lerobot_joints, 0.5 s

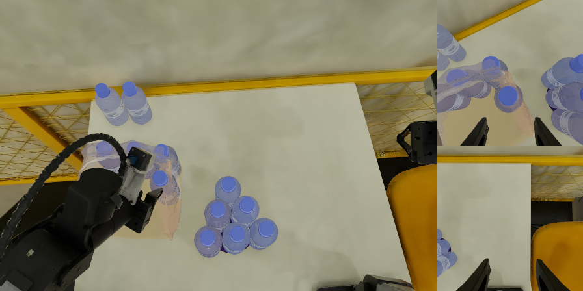R joints -13 77 97 -84 -6 -11, 273 -353 307, 46 0 -89, 0 -100 0, 51. L joints -34 58 51 -38 -1 -1, 251 143 202, 59 -38 -72, -54 -84 0, 51. Camera 68 14 821, 39 -3 -92, -7 -100 0
{"right_j1.pos": -12.5, "right_j2.pos": 76.6, "right_j3.pos": 97.3, "right_j4.pos": -83.7, "right_j5.pos": -5.8, "right_j6.pos": -11.3, "right_grip.pos": 55, "left_j1.pos": -34.2, "left_j2.pos": 58.3, "left_j3.pos": 50.9, "left_j4.pos": -38.4, "left_j5.pos": -0.9, "left_j6.pos": -0.7, "left_grip.pos": 55}

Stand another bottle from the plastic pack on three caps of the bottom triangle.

{"right_j1.pos": -12.5, "right_j2.pos": 76.6, "right_j3.pos": 97.3, "right_j4.pos": -83.7, "right_j5.pos": -5.8, "right_j6.pos": -11.3, "right_grip.pos": 56, "left_j1.pos": -33.0, "left_j2.pos": 60.9, "left_j3.pos": 47.9, "left_j4.pos": -32.3, "left_j5.pos": 0.2, "left_j6.pos": 0.6, "left_grip.pos": 56}
